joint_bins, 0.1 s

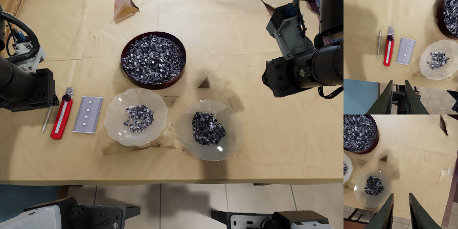R joints 4 73 67 -55 -2 -15, 309 -198 193, 47 8 -88, 32 -94 8, 32. L joints 14 78 68 -70 0 3, 250 292 158, 17 4 -99, 19 -98 -1, 25. Camera 59 1 549, 40 3 -92, 4 -100 -2

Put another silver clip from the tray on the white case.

128 128 128 128 128 128 87 128 128 128 128 128 128 70
